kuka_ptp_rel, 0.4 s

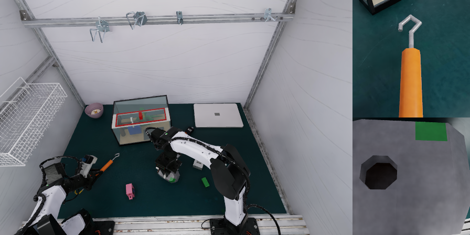R joints 47 108 87 -70 -17 76, 201 -19 101, -21 19 -96, -51 -86 -6, 10. L joints 32 56 21 -27 46 50, 229 310 74, 66 -43 -62, -53 -85 3, 19. Camera -129 -75 856, 67 0 -74, -2 -100 -2

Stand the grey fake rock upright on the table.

R: PTP_REL {A1 -3.62, A2 2.38, A3 0.23, A4 -2.21, A5 -8.04, A6 -2.05}
R: GRIP(0.0)
L: PTP_REL {A1 0.90, A2 6.60, A3 -5.57, A4 13.34, A5 -1.23, A6 -3.05}
L: GRIP(0.0)
